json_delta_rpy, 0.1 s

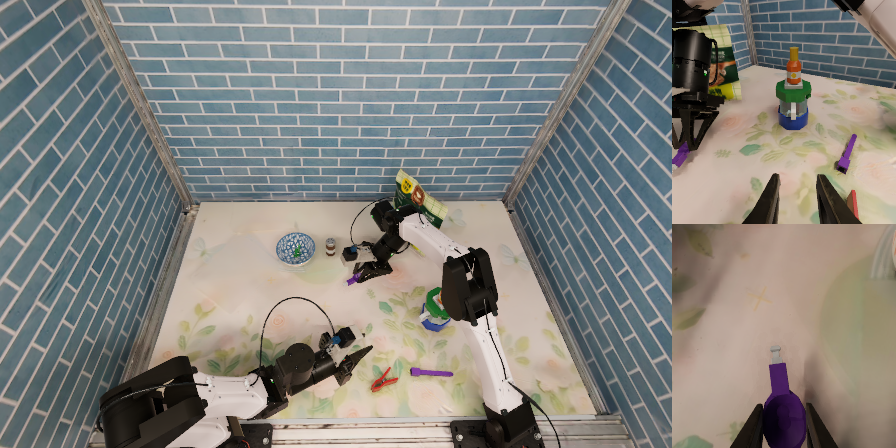R 399 -12 54, -24 57 -79, 94 34 -5, 29. L 172 -6 140, 47 -86 -18, -88 -48 0, 28. Camera -112 71 916, 63 -2 -77, -2 -100 1

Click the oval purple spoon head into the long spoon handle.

{"right": {"position": {"x": -1.1, "y": -0.4, "z": -14.2}, "rotation": {"roll": -0.1, "pitch": 0.1, "yaw": -0.1}, "grip": 0.24}, "left": {"grip": 0.32}}
